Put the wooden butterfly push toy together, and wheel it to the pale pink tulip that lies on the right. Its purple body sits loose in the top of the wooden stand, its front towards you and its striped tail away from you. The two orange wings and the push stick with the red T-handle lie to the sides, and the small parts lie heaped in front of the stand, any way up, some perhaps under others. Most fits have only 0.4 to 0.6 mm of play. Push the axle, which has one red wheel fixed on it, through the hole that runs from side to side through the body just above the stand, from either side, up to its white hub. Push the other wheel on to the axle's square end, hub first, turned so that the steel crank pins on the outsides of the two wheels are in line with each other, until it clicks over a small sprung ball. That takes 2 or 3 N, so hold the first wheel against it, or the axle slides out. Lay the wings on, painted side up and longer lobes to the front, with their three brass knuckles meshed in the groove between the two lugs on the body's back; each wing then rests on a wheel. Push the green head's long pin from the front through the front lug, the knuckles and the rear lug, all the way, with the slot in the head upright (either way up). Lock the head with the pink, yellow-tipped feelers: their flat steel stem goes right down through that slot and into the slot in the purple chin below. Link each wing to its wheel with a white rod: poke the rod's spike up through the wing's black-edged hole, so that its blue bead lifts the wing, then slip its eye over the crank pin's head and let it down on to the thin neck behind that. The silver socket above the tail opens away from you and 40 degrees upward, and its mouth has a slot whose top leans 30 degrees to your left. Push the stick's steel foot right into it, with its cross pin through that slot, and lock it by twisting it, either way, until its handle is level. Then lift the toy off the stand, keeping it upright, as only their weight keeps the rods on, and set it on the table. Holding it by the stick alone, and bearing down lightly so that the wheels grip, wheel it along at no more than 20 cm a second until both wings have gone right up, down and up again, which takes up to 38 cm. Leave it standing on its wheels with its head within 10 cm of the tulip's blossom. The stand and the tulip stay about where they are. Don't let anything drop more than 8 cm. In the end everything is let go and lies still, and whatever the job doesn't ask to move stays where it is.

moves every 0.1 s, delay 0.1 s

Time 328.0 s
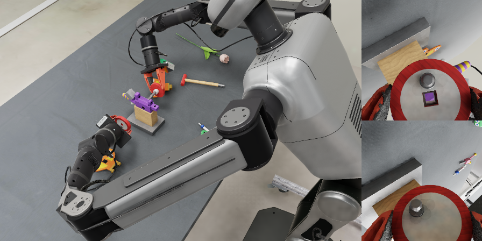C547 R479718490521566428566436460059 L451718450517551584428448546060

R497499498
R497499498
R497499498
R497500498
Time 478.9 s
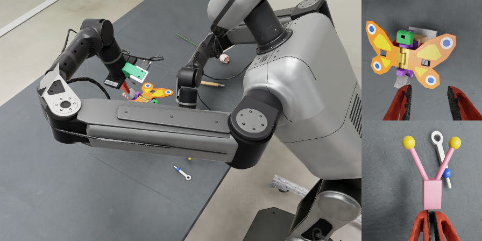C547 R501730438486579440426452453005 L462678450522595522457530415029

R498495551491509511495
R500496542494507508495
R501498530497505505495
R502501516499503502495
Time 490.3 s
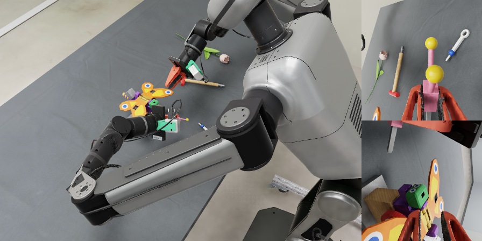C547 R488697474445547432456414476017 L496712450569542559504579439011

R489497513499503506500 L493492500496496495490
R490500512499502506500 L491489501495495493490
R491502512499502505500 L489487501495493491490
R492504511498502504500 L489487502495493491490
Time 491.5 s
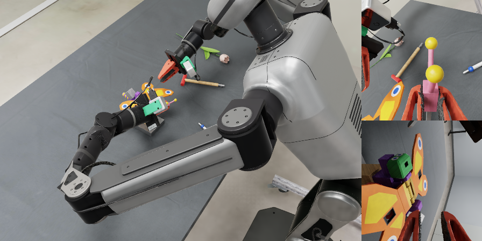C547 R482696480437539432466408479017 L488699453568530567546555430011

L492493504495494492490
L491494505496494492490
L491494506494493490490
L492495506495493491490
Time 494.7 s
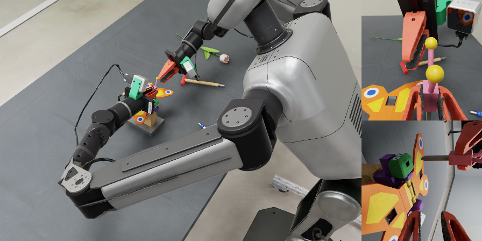C547 R482696480437539433466408480017 L479694464555520581583501444011

hold
L500502500
L500503500
L499503500500500499490
L499503500
L500503500
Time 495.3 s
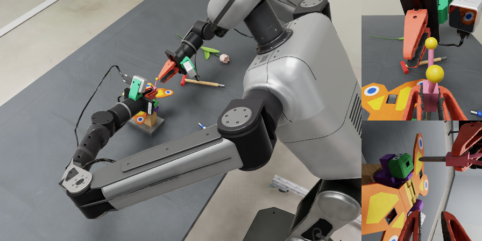C547 R482696480437539433466408480017 L479695464555519582583500444011

L500503500501500499490
L500502500
L500503500
L500502500
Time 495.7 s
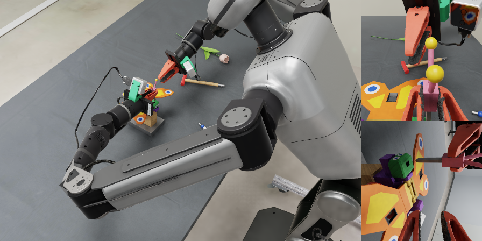C547 R482696480437539433466408480017 L479696464554518582583500445011

L500503500
L500503500501501499490
L500503500
L500503500
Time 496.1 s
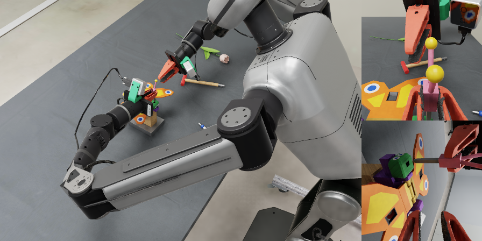C547 R482696480437539433466408480017 L478697464555517582583500444011

hold
hold
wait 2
L500501501
L500502502
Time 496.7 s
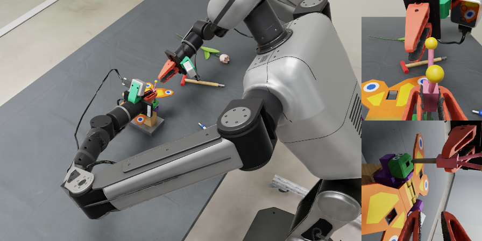C547 R482696480437539433466408480017 L478697464555517582583500444011

L500502502500500501490
L500502502
L499502501
L499503500
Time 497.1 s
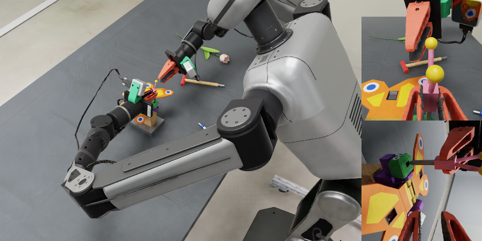C547 R482696480437539433466408480017 L478698465555517582583500444011

L499503500
L500503500
L500503500
L500503500
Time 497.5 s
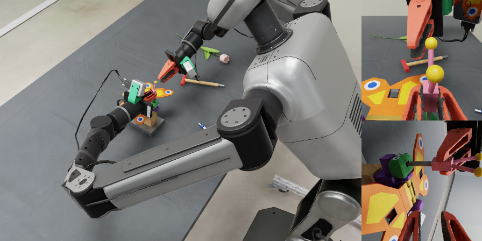C547 R482696480437539433466408480017 L478699465555517582583500444011

L500503500
L500502500
L500503500
L500503500
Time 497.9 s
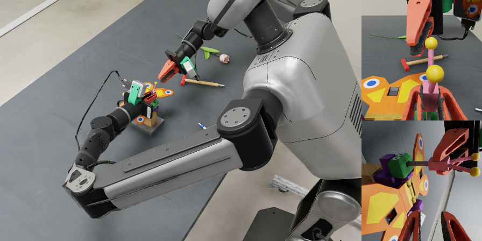C547 R482696480437539433466408480017 L478700465555517582583500444011

L500502500
hold
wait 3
L500503500
L500505500499500501490
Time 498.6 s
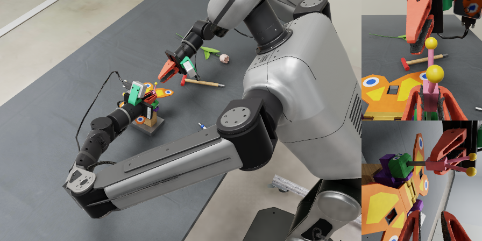C547 R482696480437539433466408480017 L478700465555517582583500444011

L500506500
L500504500
L500505500
L500505500
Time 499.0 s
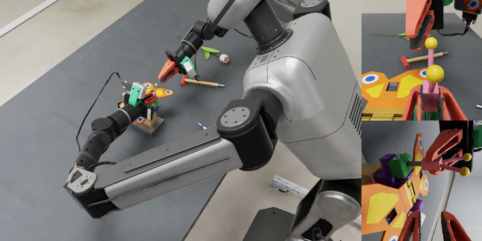C547 R482696480437539433466408480017 L478702465555518581583500444011

L500505500
L500504500
L500504500
L500504500
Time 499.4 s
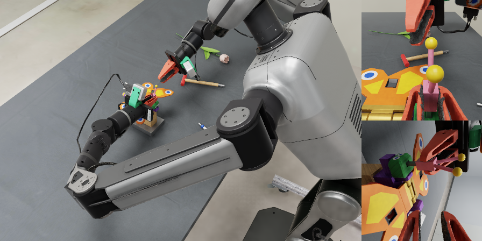C547 R482696480437539433466408480017 L478703465555518581583500444011

L500504500
L500503500
L500503500
L500503500
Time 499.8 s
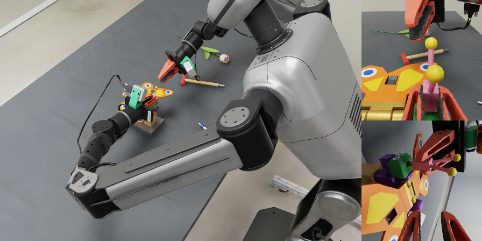C547 R482696480437539433466408480017 L478705465555518581583501444011

L500503500
L500503500
L500503500
L500503500
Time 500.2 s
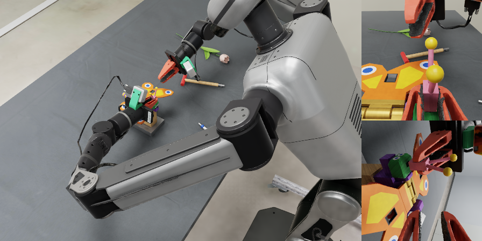C547 R482696480437539433466408480017 L478706465555519581583501444011

L500503500
L500502500
hold
hold
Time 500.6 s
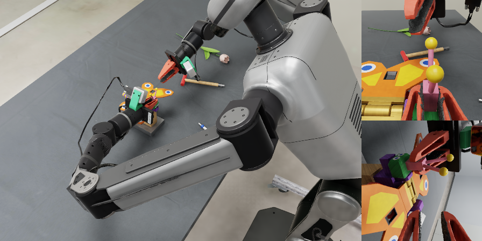C547 R482696480437539433466408480017 L478706465555518581583500444011

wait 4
L500500500500500500516
L500500500500500500516
L500500500500500500513
hold
hold
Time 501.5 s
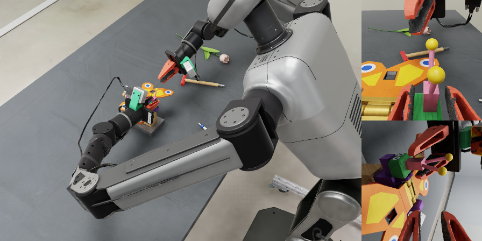C547 R482696480437539433466408480017 L478706465555518581583500444025

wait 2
L497499496
L494498492
L492498489
L492498491
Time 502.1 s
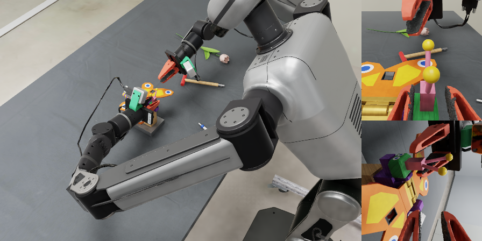C547 R482696480437539433466408480017 L478706464556518581582500443025

L493498492
L493497492
L492497492
L492497493
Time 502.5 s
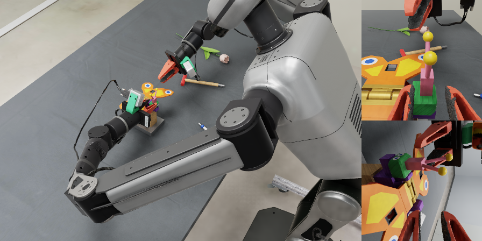C547 R482696480437539433466408480017 L476706461556518581583500444025

L493497494
L494497494
L494497494
L495498494
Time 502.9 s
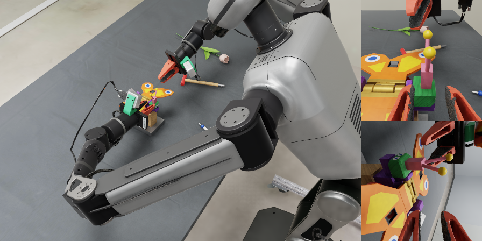C547 R482696480437539433466408480017 L474705459556518581583500444025

L495498495
L495498496
L496498498
L497497498
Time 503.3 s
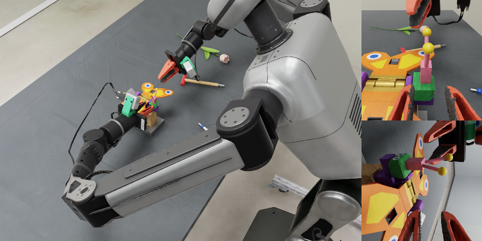C547 R482696480437539433466408480017 L474705457556518581583500444025

L496498497
L496498496
L496498497
L496498497
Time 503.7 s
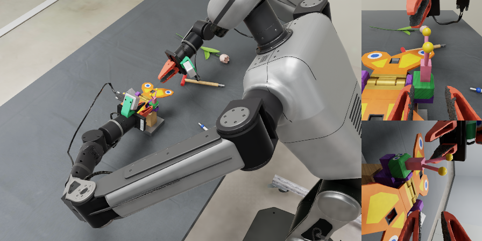C547 R482696480437539433466408480017 L473705457556518581583500444025

L496497497
L496498497
L496498497
L496498497
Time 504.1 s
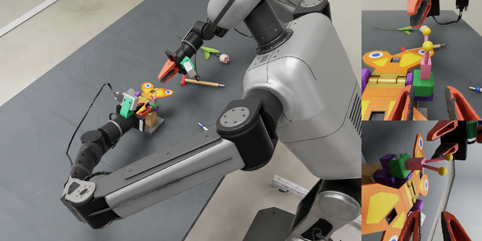C547 R482696480437539433466408480017 L473705456556518581582500443025

L496498497
L496498497
L496498497
L496498498
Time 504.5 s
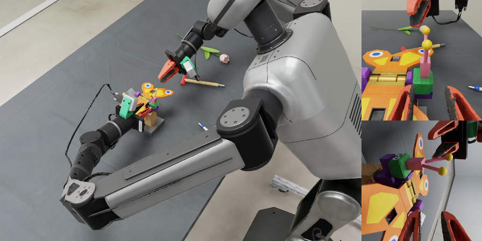C547 R482696480437539433466408480017 L472705455556518581582500443025

L497498498
L497498499
L497498499
L498498499
L498499499
L498499500
hold
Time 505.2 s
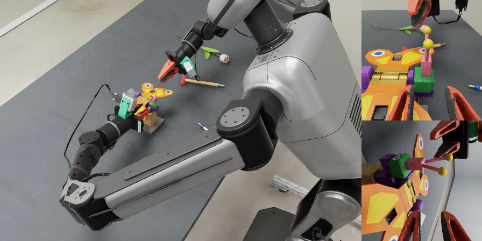C547 R482696480437539433466408480017 L471704454555518581583500444025

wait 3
R504496497501499497500
R507493493502498493500
R505491493502497495500
R503487494502497496506
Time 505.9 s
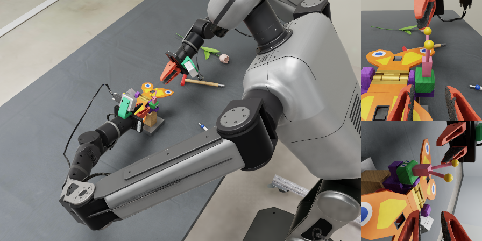C547 R484697479441544432459411479017 L471704455555518581583500444025

R505488493502497494506
R503489494502497497500
R500492496
R500495498
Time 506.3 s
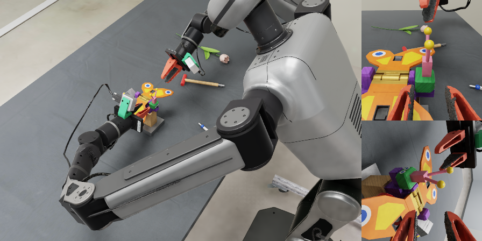C547 R486694478445549432454414476023 L471704455555518581583500444025

R500497498
R500497498
R500497498
R500498498
hold
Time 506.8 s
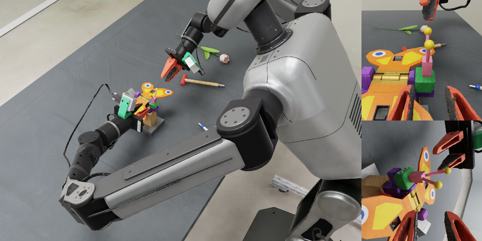C547 R486693478445549432455414475023 L471704455555518581583500444025

hold
R502502498500500498500
R506510494501498494500
R512521487503496489500
R518531481505495485500
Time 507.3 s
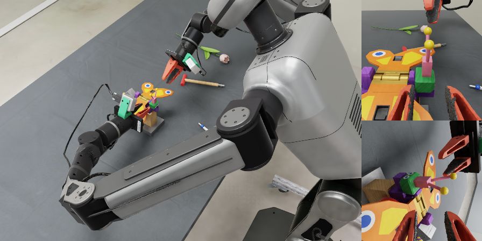C547 R488697476451554432449419472023 L471704455555518581583500444025

R525538477507494481500
R533542475509492478500
R537543475511491477500
R540541478513491477500
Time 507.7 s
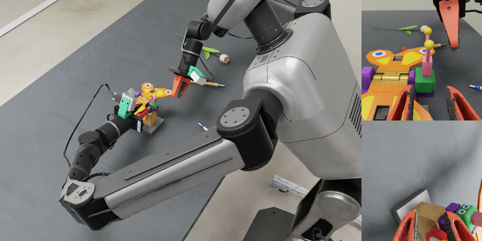C547 R500712470476575438431442457023 L471704455555518581583500444025

R541537481514492478500
R540532485515492479500
R537527489516493481500
R532521492515493485500
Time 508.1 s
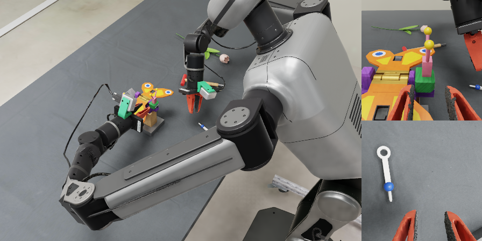C547 R513724467502589454423472442023 L471704455555518581583500444025

R527516495514494488500
R522512497512495490500
R516508497509496493500
R509505496505498496500
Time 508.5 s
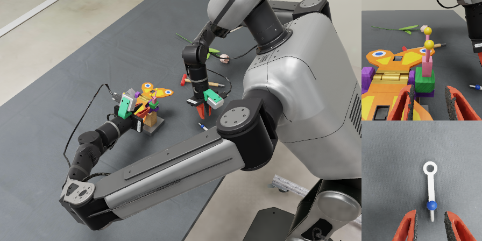C547 R524729468521595475426499433023 L471704455555518581583500444025

R504503497
R502502498
R501502499
R501502499
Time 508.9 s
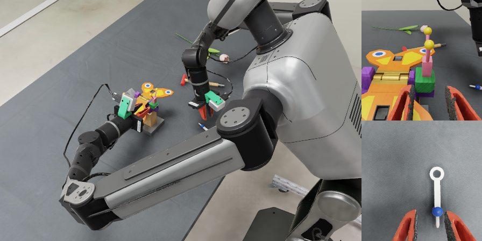C547 R524730467522595477426500433023 L471704455555518581583500444025

R502502499
R501502499
hold
hold
hold
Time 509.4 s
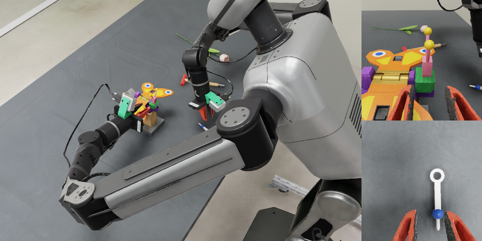C547 R525730467522595477426501433023 L471704455555518581583500444025

hold
R499504499502500504490
R499507498503499507490
R502506496502499506494
R502506496502499505500
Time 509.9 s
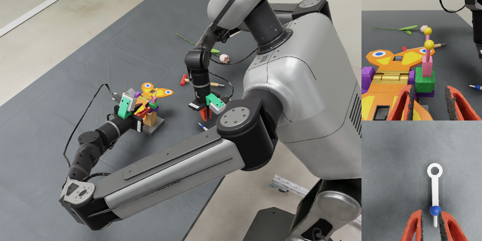C547 R524732467516597480426498433014 L471704455555518581583500444025

R501506497502499505500
R502506496502499505500
R502505496502499505500
R502505496501499504500
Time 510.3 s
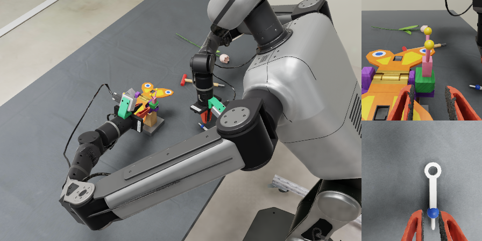C547 R523734466508598483427495432013 L471704455555518581583500444025

R501504496501499503500
R502504498
R501504498500500502500
R501503499
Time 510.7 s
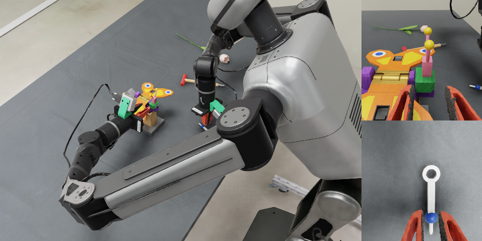C547 R523736465504599485427492432013 L471704455555518581583500444025

R502503499
R501503500501500501500
R501503501
R502503500
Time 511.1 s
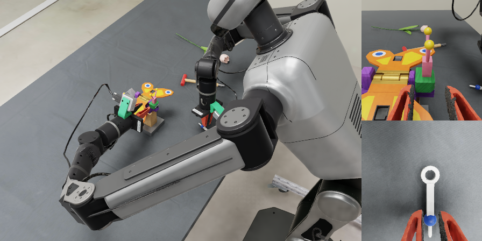C547 R523737465502599486427492432013 L471704455555518581583500444025

R501503500
R501503500
R500503500500500501500
R500503500
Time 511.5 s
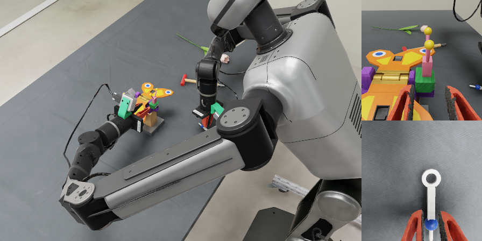C547 R524738465502599486427491432013 L471704455555518581583500444025

R501503501501499501500
R501503501
R501502500
hold
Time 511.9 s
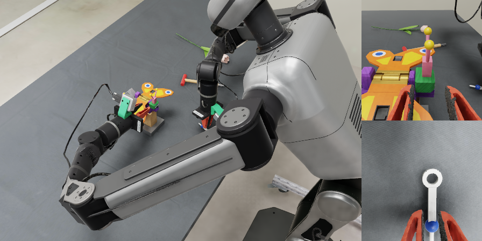C547 R524739465501599487428491432013 L471704455555518581583500444025

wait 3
R499502500
R499503500
R500503499
R500503499
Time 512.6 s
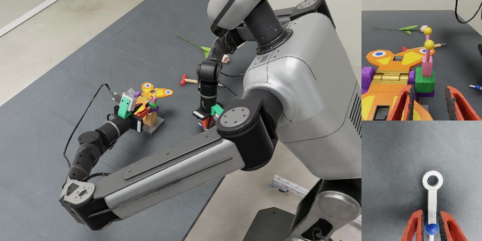C547 R524739465501599487428491431013 L471704455555518581583500444025

R500503499
R500503499
R500502499
R499502499
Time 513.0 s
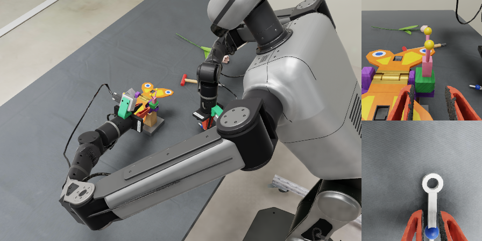C547 R524740465501599486428491431013 L471704455555518581583500444025

R499503499
R499503499
R500503499
R500503500
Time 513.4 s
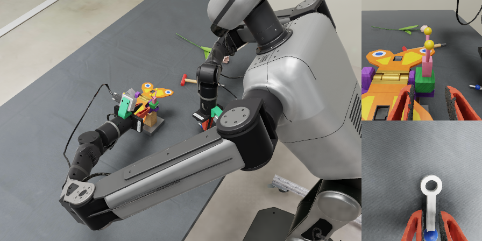C547 R524741464501599487428491431013 L471704455555518581583500444025

R500503500
R500503499
R499502500500501500486
R499501499500500500486
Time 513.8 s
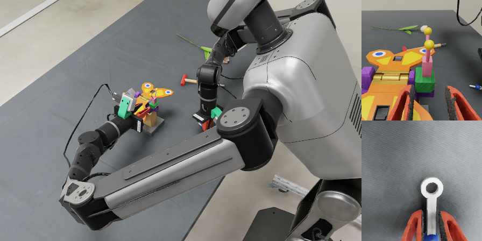C547 R524742464501599487428491431010 L471704455555518581583500444025

R499501500500500500494
R499501500500500500494
R500501501500500500494
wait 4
R500495500
R500488500
R499483500
R498483500
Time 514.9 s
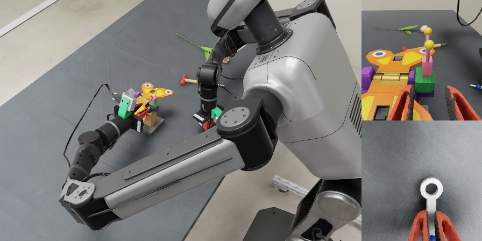C547 R524740464502599486428492431006 L471704455555518581583500444025

R498483501
R499481500
R498480500
R497485500
